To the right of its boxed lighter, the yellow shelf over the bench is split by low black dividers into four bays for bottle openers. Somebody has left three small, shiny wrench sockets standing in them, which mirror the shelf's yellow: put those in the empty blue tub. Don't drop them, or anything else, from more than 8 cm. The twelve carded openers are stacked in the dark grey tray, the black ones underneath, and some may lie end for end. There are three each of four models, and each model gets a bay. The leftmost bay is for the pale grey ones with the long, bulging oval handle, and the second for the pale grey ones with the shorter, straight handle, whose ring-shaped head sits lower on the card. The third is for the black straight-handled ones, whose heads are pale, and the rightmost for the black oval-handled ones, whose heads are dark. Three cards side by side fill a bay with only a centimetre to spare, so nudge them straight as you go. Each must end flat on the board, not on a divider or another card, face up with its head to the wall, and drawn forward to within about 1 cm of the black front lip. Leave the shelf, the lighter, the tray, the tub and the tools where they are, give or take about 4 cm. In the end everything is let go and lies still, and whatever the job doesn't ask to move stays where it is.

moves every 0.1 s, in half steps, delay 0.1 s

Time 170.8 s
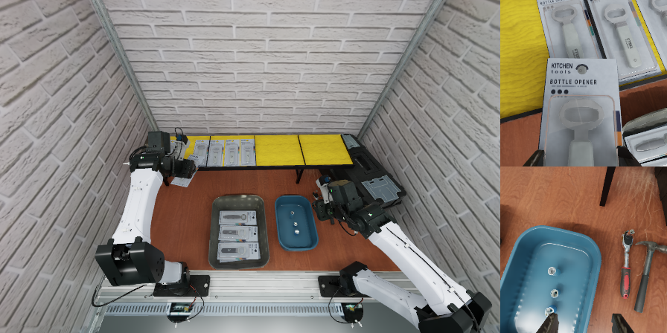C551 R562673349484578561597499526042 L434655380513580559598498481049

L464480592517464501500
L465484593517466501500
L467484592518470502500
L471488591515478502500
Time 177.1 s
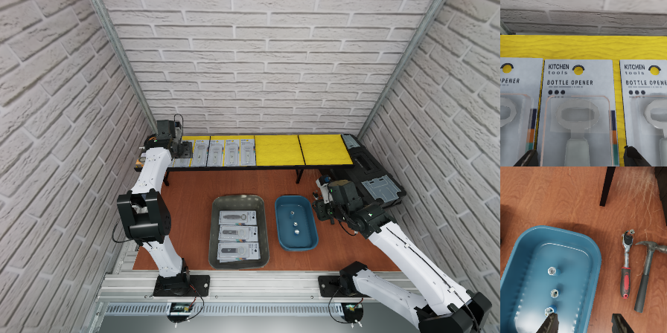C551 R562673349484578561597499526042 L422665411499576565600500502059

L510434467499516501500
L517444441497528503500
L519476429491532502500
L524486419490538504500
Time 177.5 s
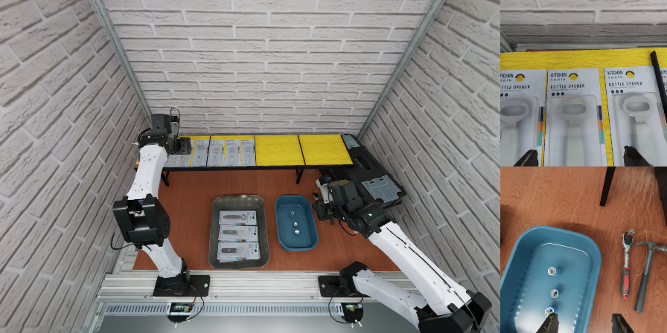C551 R562673349484578561597499526042 L423653405504573568600500494059

L529496415487542504500
L528504421487540504500
L534502418489544502500
L539502414489546502500
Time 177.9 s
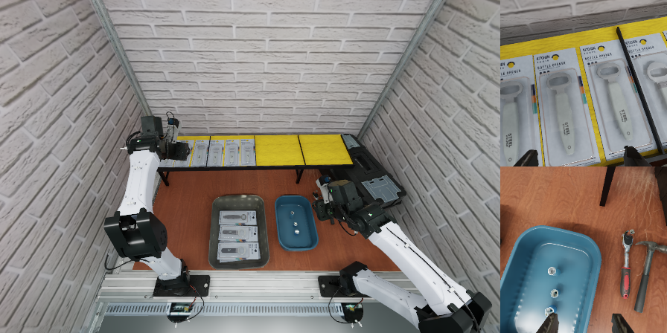C551 R562673349484578561597499526042 L426650396513574566598501479059

L537506424489542502500
L545514425489544502500
L555522424489548502500
L549526435489542502500
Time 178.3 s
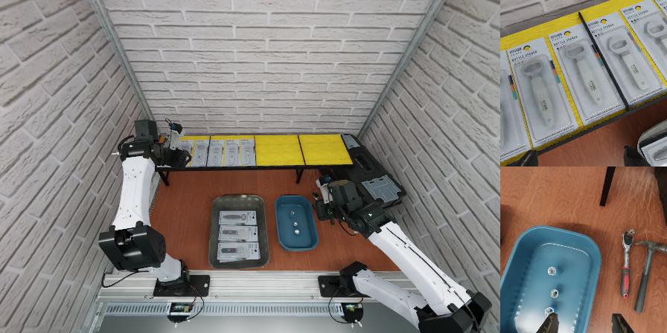C551 R562673349484578561597499526042 L432648384525576560591503458059

L559530437490544501500
L567536440490546501500
L568540444490542501500
L574540444492544500500
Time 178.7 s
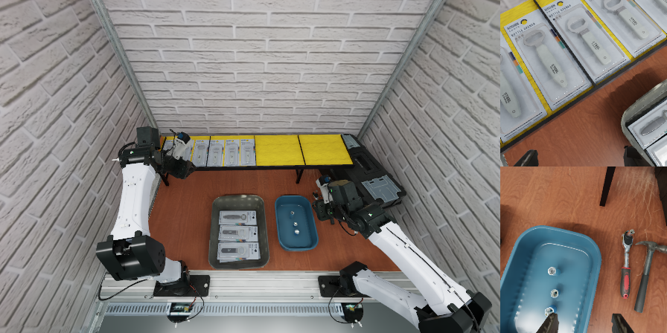C551 R562673349484578561597499526042 L438650376534577554583503444059

L574542444493544501500
L568540450492542500500
L571544453493544501500
L572548454493544501500
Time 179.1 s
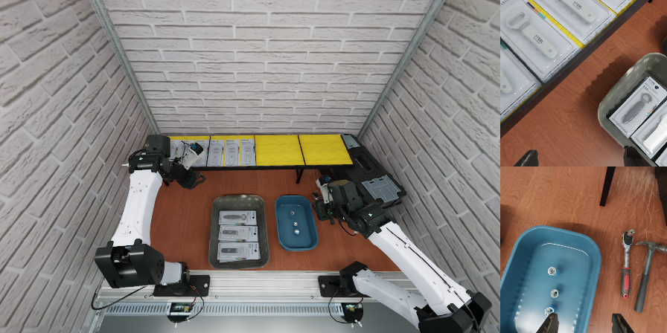C551 R562673349484578561597499526042 L449656368543579544569503428059

L566546457494540500500
L567546461496542498500
L567548467499544499500
L561546472497540500500
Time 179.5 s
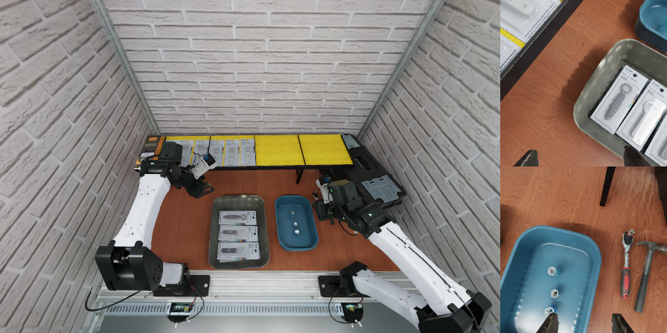C551 R562673349484578561597499526042 L457662363549580534556501417059

L564552475497542500500
L565558479497544500500
L561560481494540500500
L562570482493542498500
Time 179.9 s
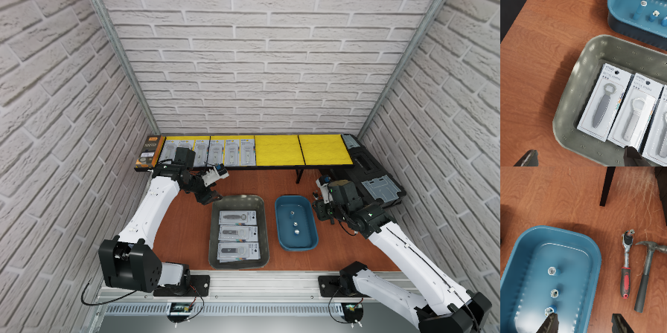C551 R562673349484578561597499526042 L467670358554581523536502407059

L563572484494542500500
L559568485494540500500
L558572483494542500500
L555576483493544498500
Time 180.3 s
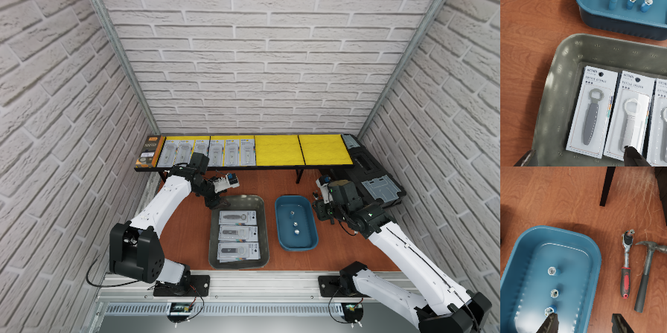C551 R562673349484578561597499526042 L474679357556582513521501402059

L549572483493540498500
L538578482493530498500
L526576484495518497500
L519572485495512497500
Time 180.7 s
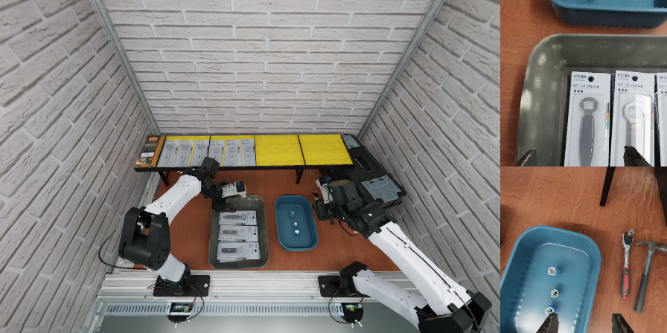C551 R562673349484578561597499526042 L480690355557582503504501400059

L519564488495510497500
L519554491495508497500
L516540491493508498500
L515536489493506498500
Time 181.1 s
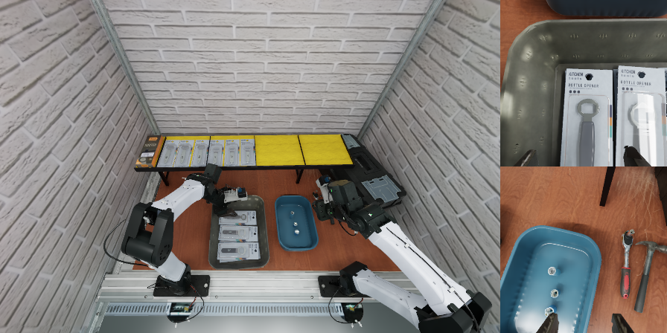C551 R562673349484578561597499526042 L481697356557582503503502400059

L512536486492506500500
L509538484490506498500
L508540482489506499500
L507540483489504499500
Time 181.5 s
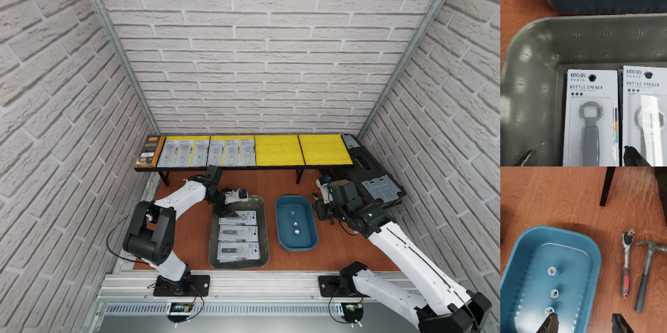C551 R562673349484578561597499526042 L482700356558582504502503400059

L507538483489504499500
L507536481489504499500
L507530481489504499500
L507526481489504499500
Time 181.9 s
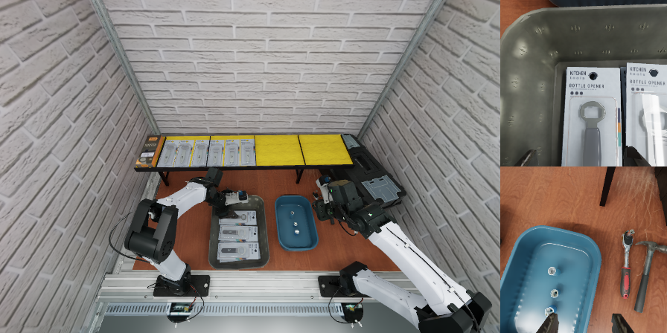C551 R562673349484578561597499526042 L482702356558581504502504400059

L507522481489506499500
L507522481487506501500
L505522479486504499500
L505522479486504499500
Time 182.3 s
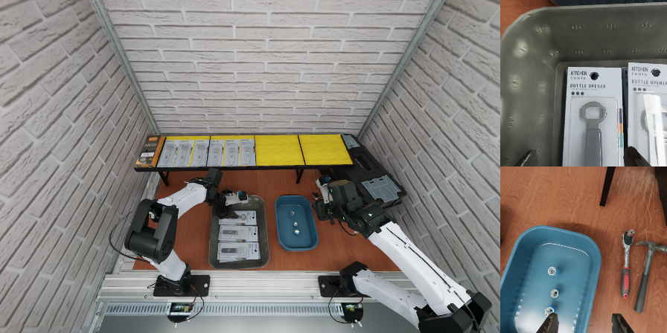C551 R562673349484578561597499526042 L482703356558581504502503400059

L504516480489504499500
L504508483492504500500
L502504487494504500500
L500504492
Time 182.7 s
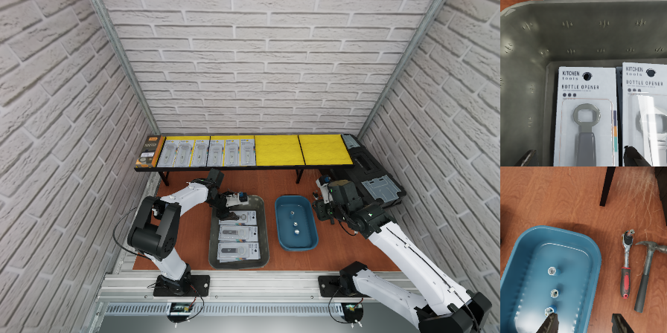C551 R562673349484578561597499526042 L483705354558581500501499400059

L499502496
hold
hold
hold
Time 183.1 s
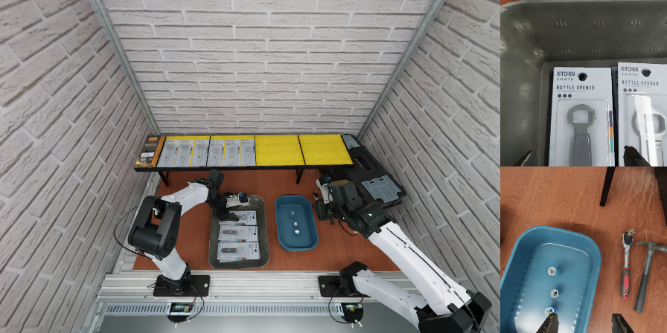C551 R562673349484578561597499526042 L483705354559581499500499400059

hold
L496506501
L494514500501498501500
L494520500
L496524501
L497522508
L498522510
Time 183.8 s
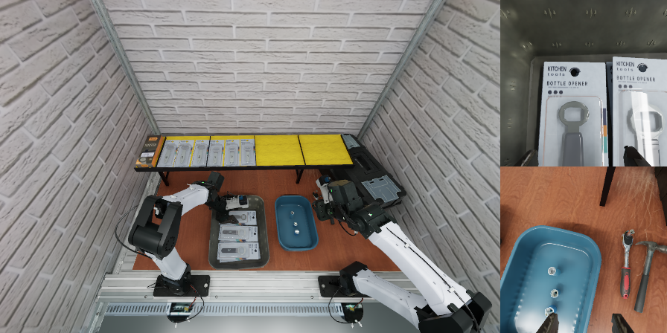C551 R562673349484578561597499526042 L482708352558581497500496400059

L498520513
L499520514
L499514514
L499514514
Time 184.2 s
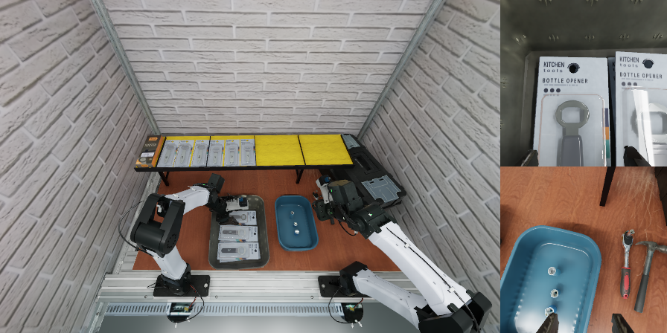C551 R562673349484578561597499526042 L482711352558581497500497400059

L499516514
L498518513
L498516510
L498508510
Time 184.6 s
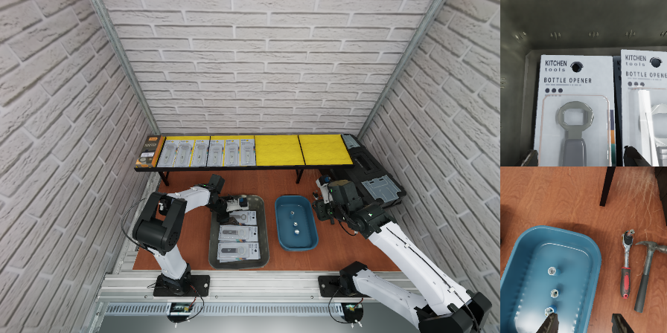C551 R562673349484578561597499526042 L482713353558581497500497400059

L498504510
L498502510
L497502508
L495502507
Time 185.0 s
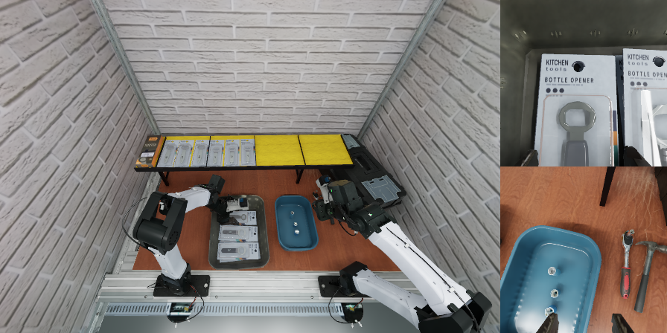C551 R562673349484578561597499526042 L483713353558581498500498400059

L497504505
L497502503
L497502503
L497502503
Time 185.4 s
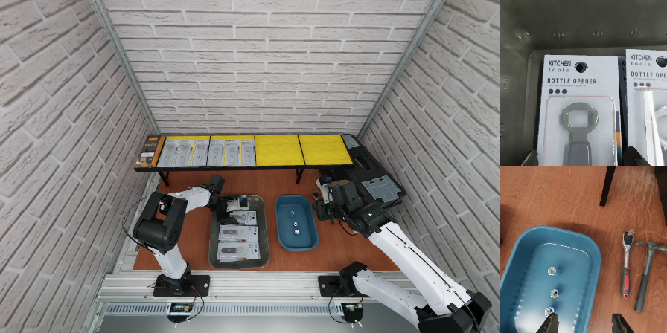C551 R562673349484578561597499526042 L483713353559581499500499400059

hold
L499502501499498501495
L497500500499498501495
L500500500500500500494
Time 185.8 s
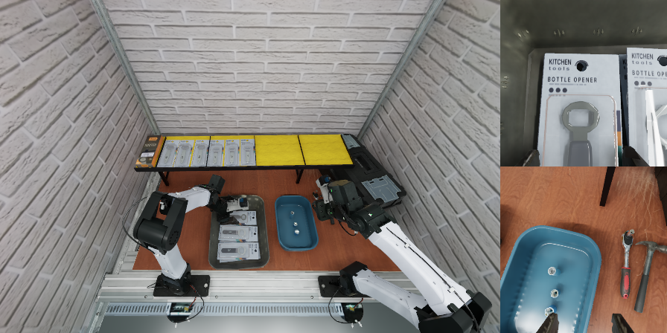C551 R562673349484578561597499526042 L482713354558581499500499400055

L500500500500500500494
L500500500500500500494
L500500500500500500494
L500500500500500500495
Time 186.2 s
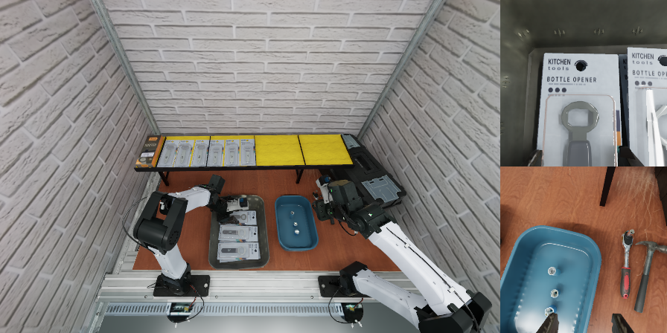C551 R562673349484578561597499526042 L482713354558581499500499400051

L500500500500500500495
L499474501500500500507
L500448503
L503428503500494500500
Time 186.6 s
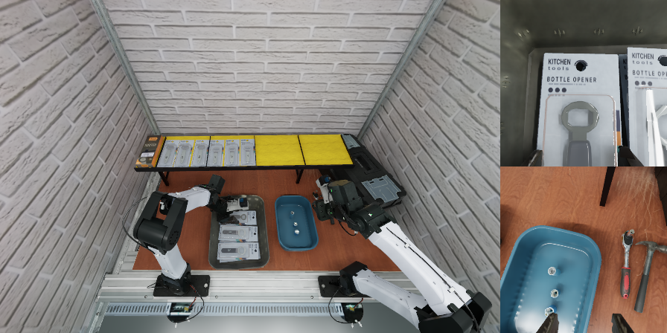C551 R562673349484578561597499526042 L482713353557582498500497400051

L504414502503490497500
L504428496503474497500
L502446490501462499500
L504466483500452500500
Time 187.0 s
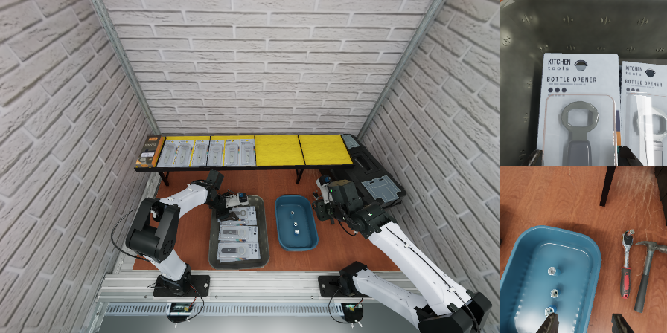C551 R562673349484578561597499526042 L482703353557582504510498401051

L505476485501446499500
L505474493503442497500
L507470502507440496500
L507470507507438496500
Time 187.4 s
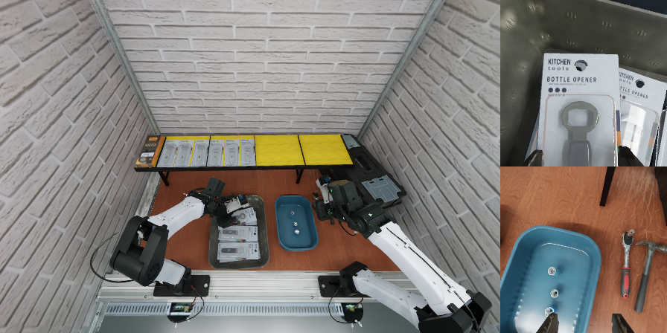C551 R562673349484578561597499526042 L482702347553584516534496406051

L505472506509438495500
L504474507509436495500
L501476507510436496500
L501476510510434496500
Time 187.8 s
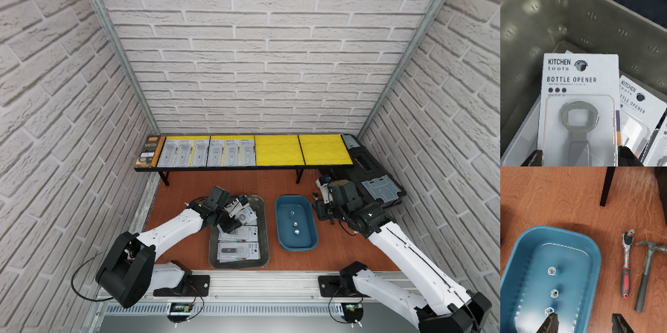C551 R562673349484578561597499526042 L483702344546584528555497417051

L498478510512434495500
L497480508512432495500
L497482508512432495500
L495484510513432494500
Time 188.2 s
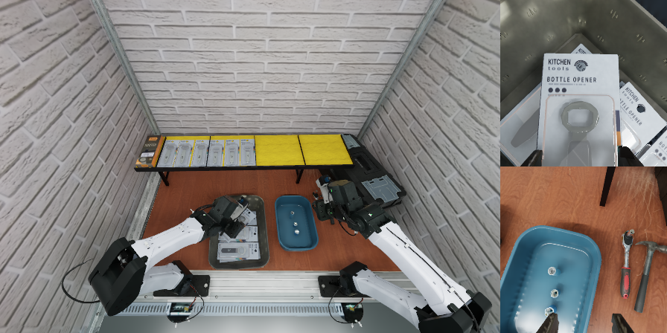C551 R562673349484578561597499526042 L484702341534585540577500437051

L491486508512430495500
L488492505510430496500
L487496501509430498500
L489494502511430498500
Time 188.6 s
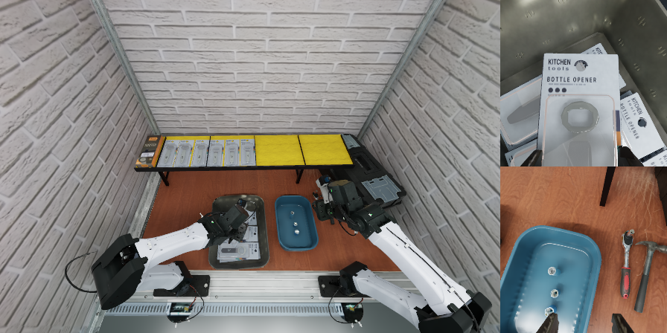C551 R562673349484578561597499526042 L484704338519585549592501461051

L493486507513430496500
L494482508514434495500
L491482508514436495500
L490490509513454496500
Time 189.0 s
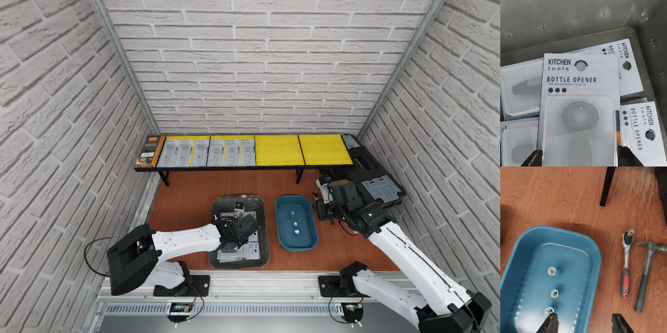C551 R562673349484578561597499526042 L484706336504585553599503489051

L491496511513468496500
L491500511513482499500
L495500510513490499500
L498498510511494501500
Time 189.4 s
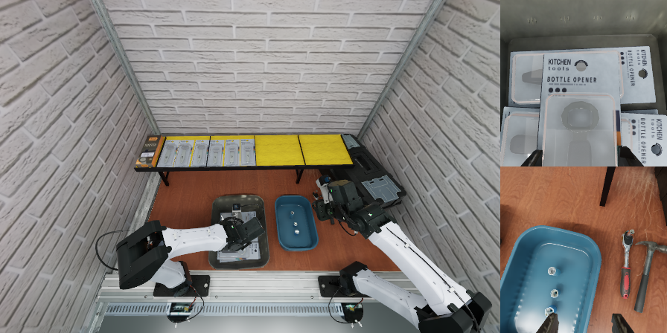C551 R562673349484578561597499526042 L483707336498584554600502501051

L497500511511496501500
L499502511511496501500
L498506510511498501500
L498502510510498502500
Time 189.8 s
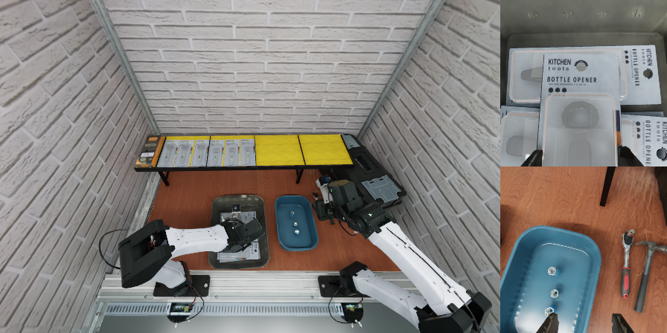C551 R562673349484578561597499526042 L483710336497584555600502503051

L501496510510498502500
L501490510510498502500
L501490510508500500500
L501488510508500500500
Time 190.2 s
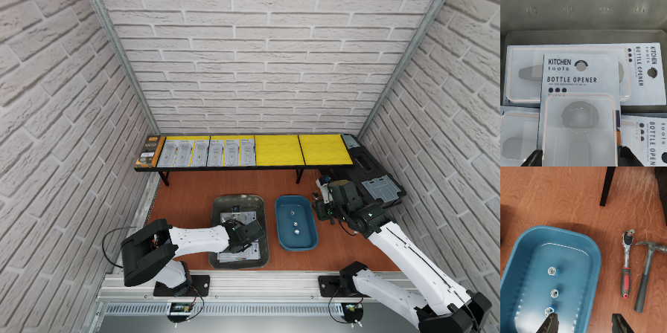C551 R562673349484578561597499526042 L483710336497584555600502503051

L501488510508500500500
L500490508508500500500
L498492507507500502500
L498492504
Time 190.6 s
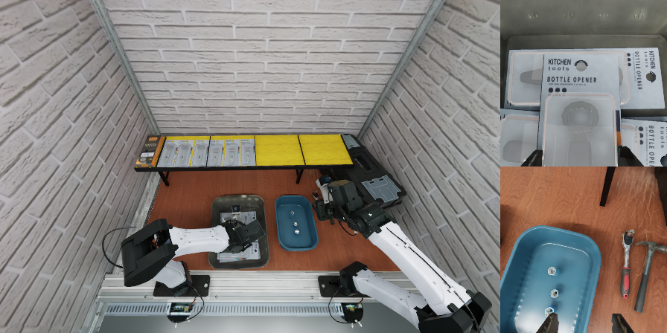C551 R562673349484578561597499526042 L483710337497582557600502503051

L499496501
hold
hold
hold
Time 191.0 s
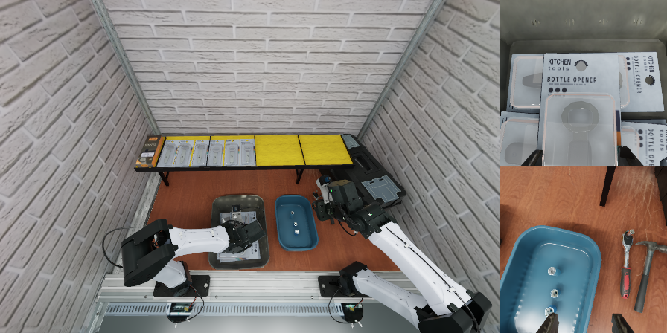C551 R562673349484578561597499526042 L483709338496581558600503503051

hold
L500498500499500499514
L500500500499500499507
hold
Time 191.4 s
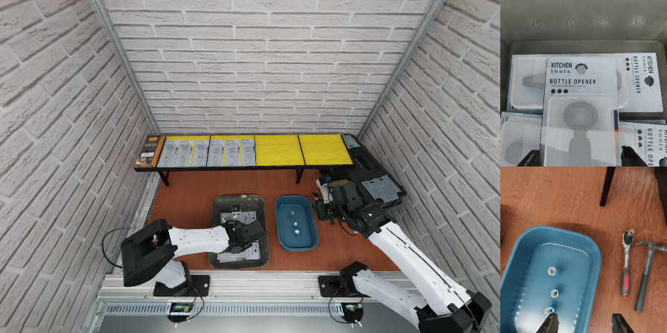C551 R562673349484578561597499526042 L483709338497581559600502503062

hold
hold
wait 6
L504472499
L508442500
